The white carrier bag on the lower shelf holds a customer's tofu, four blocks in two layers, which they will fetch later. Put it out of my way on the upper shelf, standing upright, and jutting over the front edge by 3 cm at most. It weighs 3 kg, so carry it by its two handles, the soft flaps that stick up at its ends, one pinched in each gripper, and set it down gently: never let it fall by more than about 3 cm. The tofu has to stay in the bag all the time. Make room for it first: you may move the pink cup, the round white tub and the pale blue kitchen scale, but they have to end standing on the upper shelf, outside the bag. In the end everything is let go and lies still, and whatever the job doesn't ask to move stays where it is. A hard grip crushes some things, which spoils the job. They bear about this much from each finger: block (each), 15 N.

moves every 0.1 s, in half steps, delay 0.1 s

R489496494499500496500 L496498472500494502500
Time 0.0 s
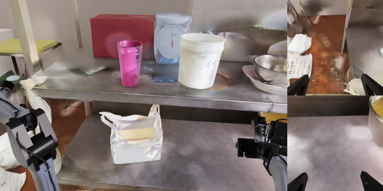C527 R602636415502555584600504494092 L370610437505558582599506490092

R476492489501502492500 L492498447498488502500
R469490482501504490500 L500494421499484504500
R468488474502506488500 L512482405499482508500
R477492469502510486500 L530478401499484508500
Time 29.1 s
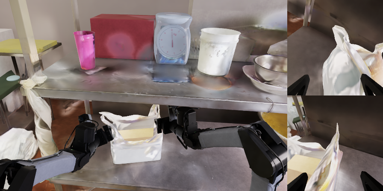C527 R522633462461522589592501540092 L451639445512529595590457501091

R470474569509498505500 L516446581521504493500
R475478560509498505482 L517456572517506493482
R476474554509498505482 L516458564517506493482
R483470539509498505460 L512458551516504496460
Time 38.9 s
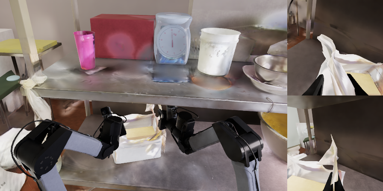C527 R517631473450490586586500551002 L464637458491520598595471514035

L505494509504506499471
L505492509504506499489
L505486507506506497491
L505486505506504497491
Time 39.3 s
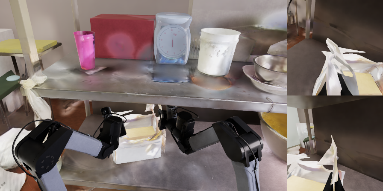C527 R517631473450490586586500551002 L464638459492521597595473513010

L507488503506504497491
L506488501506502497491
L504486501505502495491
R500500500500500502500 L502484500516512498491
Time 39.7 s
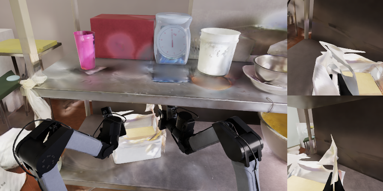C527 R517631473450490586586500551002 L464638459493521598596473512010

R500496498502500502500 L504480497525524502491
R499494496505500503500 L505476495533534503491
R497490496507498505500 L509472493537540507491
R497488496509498505500 L513470490541542506491
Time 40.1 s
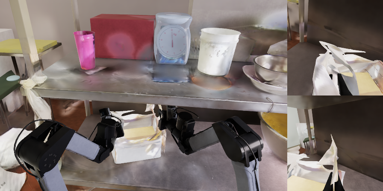C527 R517631473450489586586500551002 L463638460503513599597474501010

R497484496511498506500 L514466488544544508491
R497470496511498506500 L514450486537536505491
R497454496509498505500 L514434484529526502491
R497438496509498505500 L512422484524518500491
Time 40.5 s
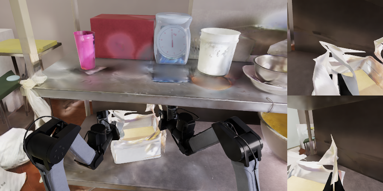C527 R517631473450488586586500551002 L463639460520502598596479481010

R497424494509498505500 L510408482524516496491
R497410494511498506500 L506394483525514494491
R497394492511498506500 L508380483529514492491
R497380492513498506500 L512366482533514491491
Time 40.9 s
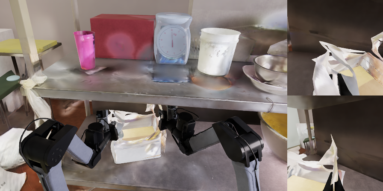C527 R517631473450490586586500551002 L463638459525505597596482476010

R497364492515498508500 L514352484537516491491
R499366490518498510500 L514354488539514488491
R498366488522498513500 L517354489540512486491
R500366486526498514500 L517354489544510483491
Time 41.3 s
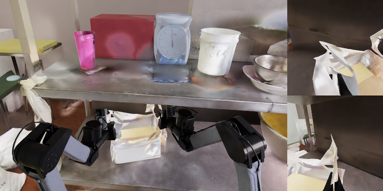C527 R517631473450496586586500550002 L462638459527509596595484475010

R498366486526498514500 L514354488544508483491
R498364486528498514500 L514352488546508483491
R498364486528498514500 L514354488546508483491
R498366486529498516500 L512356488546508483491
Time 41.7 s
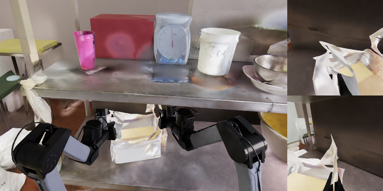C527 R517631474450498587587501550002 L462638459528511596595484474010

R500370484531496516500 L512358488546508483491
R497372482533496517500 L511360490548506483491
R497376482533496517500 L505364493548504483491
R498382484535496519500 L503376493546502483491
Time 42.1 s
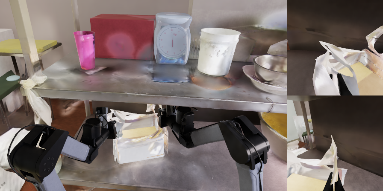C527 R517629474451501587587501549002 L464635459531510595594484471010

R498390486535496519500 L499392494540500484491
R496406486533496517500 L493404495538496484491
R496424488529496516500 L493414495536496485491
R496434488526496514500 L493422495534496487491
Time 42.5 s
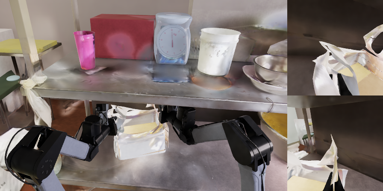C527 R517623473451497587587501549002 L465631459533506594594484469010

R496438488526496514500 L493422495532496487491
R498438488526496514500 L495422493532498487491
R498438488526498514500 L497422492532500487491
R501438490526498514500 L499422492534500487491
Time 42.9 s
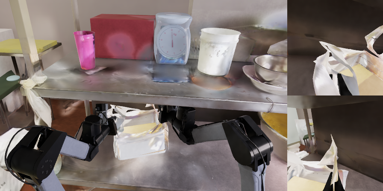C527 R517623473450497586586500550002 L464631459531506595594483470010

R505438491526500514500 L497422492535500489491
R505436493526500514500 L497420492535500489491
R507436493526500514500 L499420492535500489491
R507438493526500514500 L499422492535500489491
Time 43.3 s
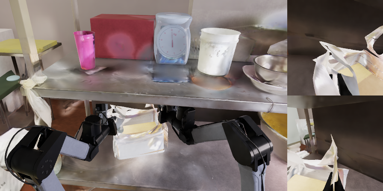C527 R516623473449497586586500551002 L464631459531506595594483471010

R505436493526500514500 L499420492535502489491
R507436493526500514500 L501420492535502489491
R507436493526500514500 L501420492535502489491
R507436493526502514500 L501420492535502489491
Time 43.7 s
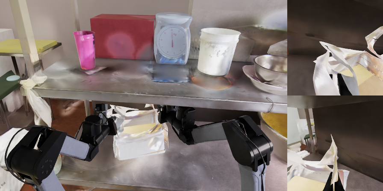C527 R516623473449497586586500551002 L464631459530506595594483471010

R507436493526502514500 L501420492535502489491
R507436495526502514500 L501420492535502489491
R507436493526502514500 L501420492535502489491
R507436493526502514500 L501420492535502489491
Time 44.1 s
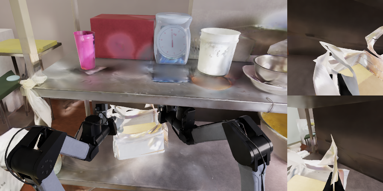C527 R516623473449497586586500552002 L464631459530506595594483471010

R507436493526502514500 L501420492535502489491
R507436493526502514500 L501420492535502489491
R507436493526502514500 L501420492535502489491
R507436493526502514500 L501420492535502489491
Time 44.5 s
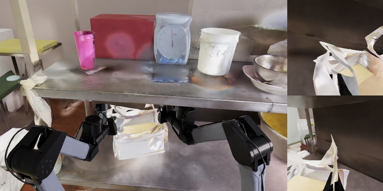C527 R516623473449497586586500552002 L464631459530506595594483471010

R507436493526502514500 L501420492535502489491
R507436493526502514500 L501420492535502489491
R507436493526502514500 L499420492535502489491
R507436493526502514500 L499420492535500489491
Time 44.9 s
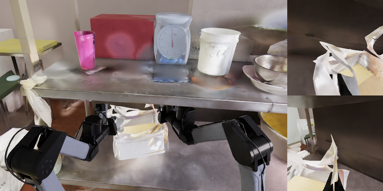C527 R516623473449497586586500552002 L464631459531506595594483471010

R507434493526502514500 L499420492535500489491
R507434493526502514500 L497420492535500489491
R507434493526502514500 L497420492535500489491
R507434493526500514500 L497420492535500489491
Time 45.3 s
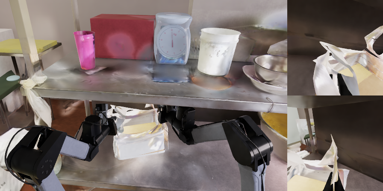C527 R516623473449497586586500551002 L464631459531506595594483470009

R507434493528500514500 L497420492535500489491
R505434493529500516500 L499420492535500489491
R505434493529500516500 L497420492535500489491
R505434493529500516500 L497420492535500489491
R507434493529500516500 L499420492535500489491
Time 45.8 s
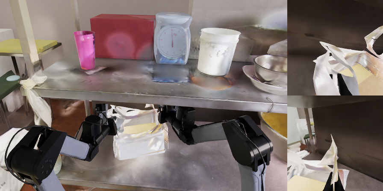C527 R516623473449497586586501551002 L464631459531506595594483470009

R507434493529500516500 L499420492535500489491
R505434493529500516500 L497420492534500487491
R505432493529500516500 L497420492534500487491
R505432493529500516500 L499420492534500487491
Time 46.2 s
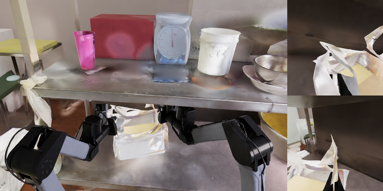C527 R516623473449497586586501551002 L464631459531506595594483470009

R507432493529500516500 L499420492534500487491
R505432493529500516500 L497420492534500487491
R505432493529500516500 L497420492534500487491
R505432491529500516500 L499420492534500487491
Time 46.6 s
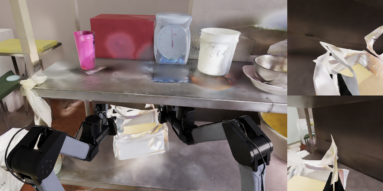C527 R516623473449497586586501551002 L464631459531506595594483470009

R505432493529500516500 L499420492534500487491
R505432493529500516500 L497420492534500487491
R505432491528500514500 L499420492534500487491
R505432491529500516500 L499420492534500487491
R505432493529500516500 L497420492534500487491
R507432493529500516500 L497420492534500487491
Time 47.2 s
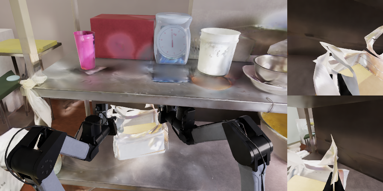C527 R516623473449497586586501551002 L464631459531506595594483470009

R505432491528500514500 L499420492535500489491
R505430491528500514500 L499420492535500489491
R505430491529500516500 L499418492535500489491
R505430493529500516500 L497420492535500489491
R505430493529500516500 L497420492535500489491
R505428493529500516500 L499418492535500489491
R505428493529500516500 L499418492535500489491
R505428493529500516500 L497420492535500489491
R505428493529500516500 L497420492535500489491
R505428493531500516500 L499418492535500489491
R505428493531500516500 L499420492535500489491
R505428493530500514500 L499420492535500489491
R505428491530500514500 L497420492535500489491
R505428493529500516500 L497420492535500489491
R505428491529500516500 L499420492535500489491
R505428493529500516500 L499420492535500489491
R507428493531500516500 L499420492535500489491
R507428493531502516500 L499418492535500489491
R507428493529502516500 L499420492535502489491
R507428493529502516500 L499418492535502489491
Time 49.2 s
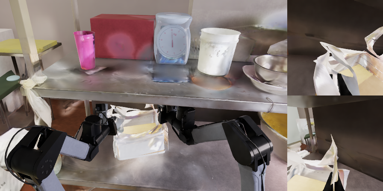C527 R516623473449498586586501551002 L464631459531506595594483471009

R507426493531502516500 L499418492535502489491
R507426493531502516500 L499420492535502489491
R507426493531502516500 L499420492535502489491
R507426493531502516500 L499420492535502489491
R507424491531502516500 L499420492535502489491
R507422491531502516500 L499420492535502489491
R507422491531502516500 L499420492535502489491
R507422491531502516500 L499418492535502489491
R512422482531502516500 L502418486535502489491
R515422476529500516500 L505418479535504489491
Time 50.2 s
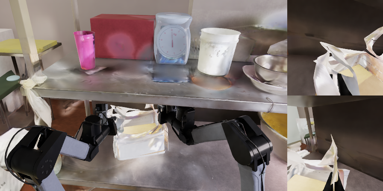C527 R516624473449498586586501551002 L464631459531506595594483471009

R522422456528500514500 L513418464533506491491
R527408439531500516500 L519414451533510493491
R536388416533500517500 L529412437534514495491
R532364427537498521500 L522410454535510493491
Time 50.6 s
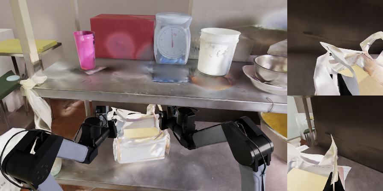C527 R517632470449504586586501551002 L465632455533508594594484469009

R518364445539496520500 L512412474535506491491
R515368435539494520500 L515422467531506493491
R515384437535494519500 L511426468529504494491
R524388416535494519500 L517428451529508494491
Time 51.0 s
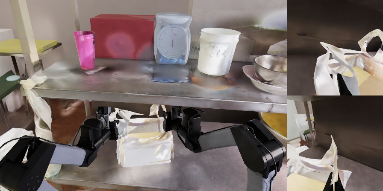C527 R522629463450504586586501550002 L469629449540506592591486461009

R525376407537494521500 L516430447529508494491
R518372418539494520500 L514430459529506494491
R515372411540490522500 L516428455529508494491
R504384433537490521500 L508426475529502492491
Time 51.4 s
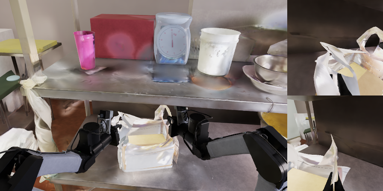C527 R526628454450504587587501550002 L472629441546508589589489455009

R515394421537492521500 L514428459529506492491
R520392414537492521500 L515430453529508492491
R525392397540490522500 L518432443527510494491
R518386418540492522500 L509432462527506492491
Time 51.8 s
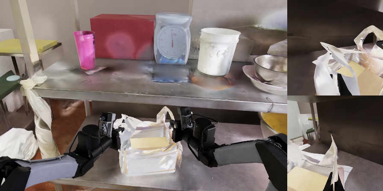C527 R529627444448503586586501552002 L476629433552508585585492448009

R512392415540490522500 L511424462529506490491
R511404409537488521500 L510424458530508487491
R521412396537488521500 L516426445531512489491
R525402395540488524500 L514422441533512489491
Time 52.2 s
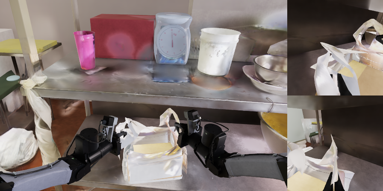C527 R532624433446497584584501554002 L479627425560507580580496440009

R521392396542486526500 L512418444532512487491
R518396402540486526500 L511416450532510485491
R514406403536484525500 L507404450533510479491
R512416403531482522500 L505398449535510475491
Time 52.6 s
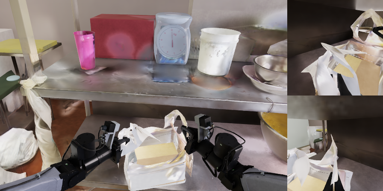C527 R536616419443485581581500558002 L483626414569506572572500431009

R511424409529482520500 L501398453532508473491
R511420409530482522500 L497394454532508469491
R509418408528480522500 L493392454531508465491
R508418406528478522500 L493388451529510463491
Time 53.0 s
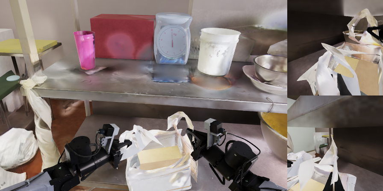C527 R537610406438476574577500564002 L485621404578499563563503422009

R511414407526476524500 L490382445528512459491
R511416409526474524500 L489378441528514457491
R506422416521474521500 L488378443526514458491
R504414406521468521500 L484372436524518454491
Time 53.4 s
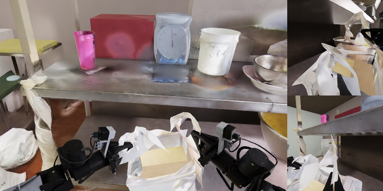C527 R538603394433467567571499571002 L486615395584490553553504415009

R503400396520462523500 L481362424521524452491
R508378388520456529500 L474350419519528451491
R513376413520468529500 L470362448514514456491
R523358410523466535500 L466348450511514452491
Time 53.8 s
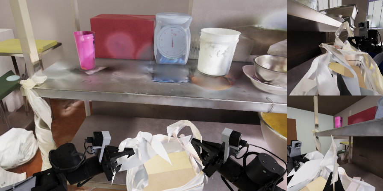C527 R535600380422466552556499583002 L488609379593480531533504406009

R525376434521476533500 L466360475510504456491
R521368420517466534500 L461350467505508455491
R517358413515460534500 L460340459503514453491
R516374429513466532500 L463356469502510457491
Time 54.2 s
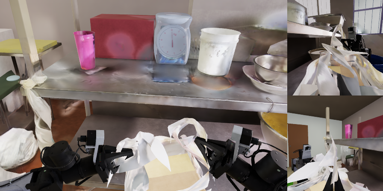C527 R534591370417461539543498590002 L488601370595473516518505402009

R520350430513466536500 L461340471500510456491
R512342433509464533500 L461328469498512456491
R508364444508468529500 L470352478496508462491
R513346454507476533500 L472338486496506462491
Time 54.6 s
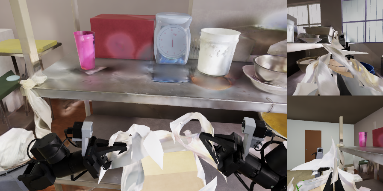C527 R534580361414456525528498596002 L484589363593465505506504400009

R512340472505484532500 L475330496494502462492
R500322488500490530500 L482316499495500464491
R509354505498502531500 L487352506494496471491
R512356514496508531500 L488354514492492471492
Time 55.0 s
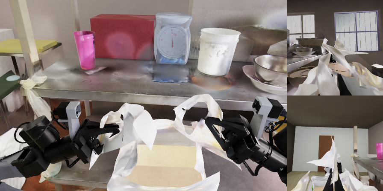C527 R533559350414449505509495599002 L479568357588454494496505400009

R504360526496512527500 L497356523492488475491
R491340538494518525500 L510342527493484477492
R495328547496524529500 L508330537492478475491
R504328552497528533500 L503332546492474473492
